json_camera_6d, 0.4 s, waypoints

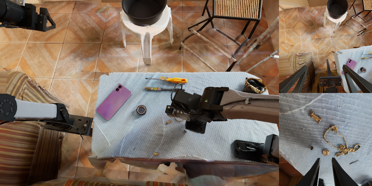R 214 117 667, 10 36 93, 31 -90 32, 30. L -338 -235 566, 18 -11 98, 98 15 -16, 92. Camera 715, -9 -36 -93
{"right": {"position": [0.214, 0.117, 0.667], "rotation": [-0.946, -0.252, 0.201, 0.307, -0.896, 0.320], "gripper": 0.030}, "left": {"position": [-0.338, -0.235, 0.566], "rotation": [0.131, -0.982, -0.133, 0.976, 0.151, -0.159], "gripper": 0.092}}

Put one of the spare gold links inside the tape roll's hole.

{"right": {"position": [0.215, 0.128, 0.690], "rotation": [-0.935, -0.281, 0.217, 0.340, -0.886, 0.316], "gripper": 0.031}, "left": {"position": [-0.338, -0.235, 0.565], "rotation": [0.131, -0.982, -0.133, 0.976, 0.151, -0.159], "gripper": 0.092}}
